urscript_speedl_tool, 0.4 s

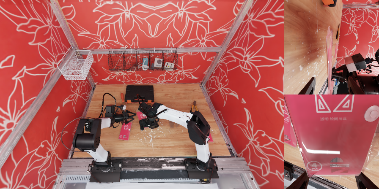R 21 811 352, -22 97 -10, 93 24 26, 81. L -79 790 436, 92 30 26, 28 -95 10, 55. Camera 897, -1 77 64, 100 2 0

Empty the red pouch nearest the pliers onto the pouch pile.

speedl(in_tool([-0.028, 0.005, 0.046, 0.42, -0.17, -0.09]), a=5) # right
rq_move(43) # right
speedl(in_tool([0.000, 0.005, -0.002, 0.00, 0.00, 0.00]), a=5) # left
rq_move(104) # left
